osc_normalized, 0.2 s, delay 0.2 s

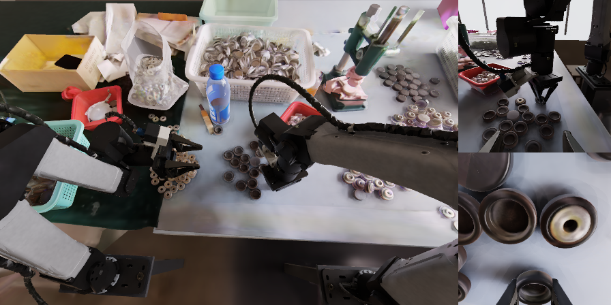R 244 -121 15, -1 -1 -100, 44 -90 0, 29. L 264 100 133, 0 -100 0, -100 0 2, 51. Camera 55 2 550, 47 4 -88, 4 -100 -2

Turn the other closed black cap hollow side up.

[0.000, 0.000, 0.000, 0.000, 0.000, 0.000, 0.05, 0.000, 0.000, 0.000, 0.000, 0.000, 0.000, -0.11]
